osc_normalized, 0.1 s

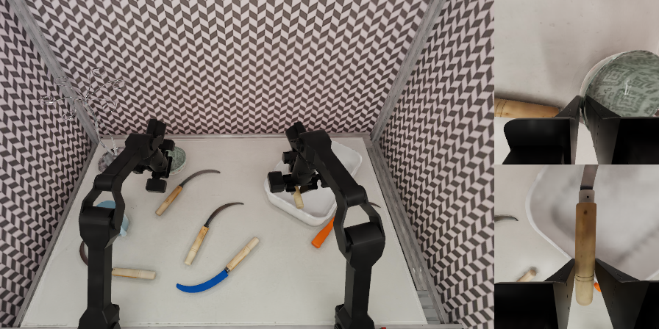R 392 -201 130, 7 5 -100, 14 -99 -4, 19. L 526 238 59, 30 -3 -95, 95 -10 30, 5. Camera -110 -53 890, 63 0 -78, 0 -100 -1

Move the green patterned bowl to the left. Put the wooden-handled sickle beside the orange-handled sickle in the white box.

[0.125, -0.009, -0.025, 0.014, -0.022, -0.189, 1.00, 0.001, 0.004, -0.020, 0.000, 0.000, 0.000, 1.00]
